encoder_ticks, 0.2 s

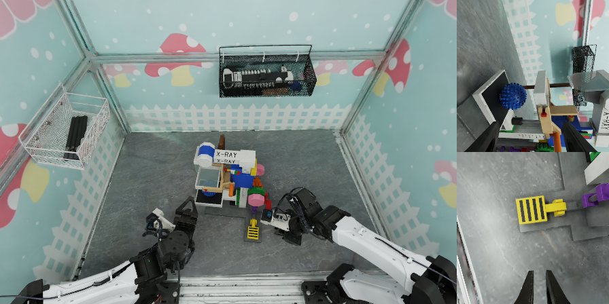R joints 34 64 37 -39 -15 -38, 179 -132 87, 18 43 -89, 96 -28 6, 15. L joints -62 37 12 12 -55 -90, 226 172 185, 98 -11 -15, 13 -21 97, 71. Camera -121 48 892, 63 -1 -77, -1 -100 0
2431,2777,2471,1600,1878,1614,15,1339,2472,2182,2180,1427,1023,71

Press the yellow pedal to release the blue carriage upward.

2254,2744,2431,1608,1720,1462,57,1339,2472,2182,2180,1427,1023,71
